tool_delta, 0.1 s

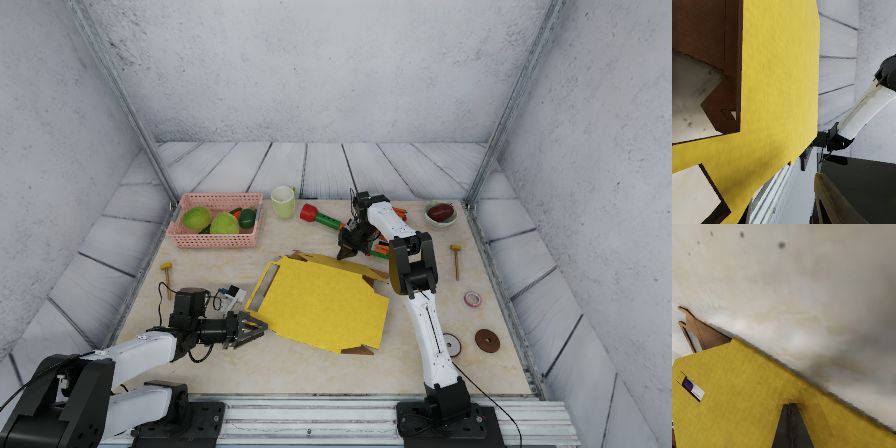R 16 845 605, -55 82 -14, 83 54 -13, 0. L -186 780 330, 92 35 18, 37 -93 -7, 45. Camera 875, 0 75 66, 100 -1 0

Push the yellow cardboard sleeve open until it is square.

R495501503499498501500 L515501501502506505490
